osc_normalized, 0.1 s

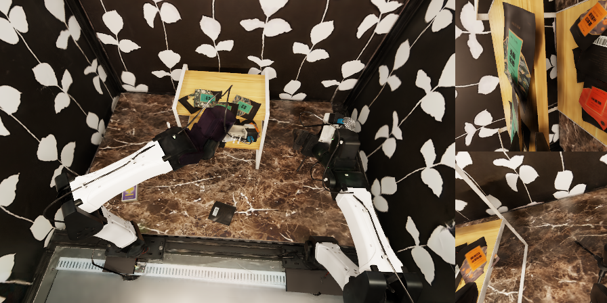R 348 -259 258, 88 23 -42, 6 -93 -37, 94. L 331 25 349, 89 -16 -44, -43 7 -90, 7. Camera -117 -13 890, 52 2 -85, 6 -100 1

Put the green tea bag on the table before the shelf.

[0.000, 0.000, 0.000, 0.000, 0.000, 0.000, -1.00, -0.038, 0.004, 0.000, 0.012, -0.035, 0.002, 1.00]
